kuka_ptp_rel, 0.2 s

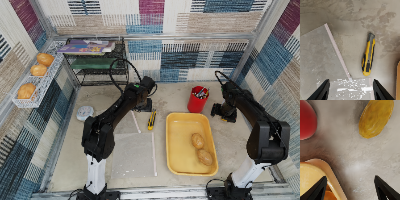R joints -4 99 80 -60 4 21, 359 -340 115, 18 -9 -98, -43 -90 0, 80. L joints -31 114 107 -63 -11 -21, 412 98 158, 37 0 -93, -12 -99 -5, 68. Camera -133 73 885, 64 -3 -77, -4 -100 0

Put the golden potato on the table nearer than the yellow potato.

R: PTP_REL {A1 3.77, A2 -3.38, A3 -3.81, A4 -0.33, A5 -0.13, A6 -2.52}
R: GRIP(79.6)
L: PTP_REL {A1 -1.04, A2 6.57, A3 6.95, A4 -2.31, A5 2.07, A6 0.32}
L: GRIP(63.0)
